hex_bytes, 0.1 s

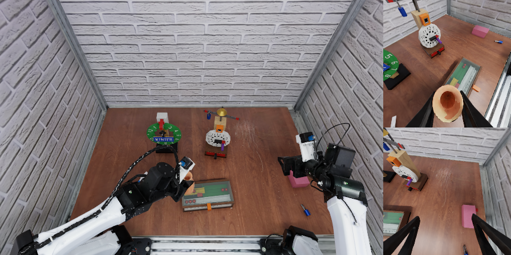R 374 658 376, -16 63 76, 98 0 20, 94. L -20 708 314, 59 60 53, 67 0 -74, 41. Camera 896, 0 79 62, 100 0 0

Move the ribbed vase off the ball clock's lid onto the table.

8008008008008008000007E774B7C08828057A19F7
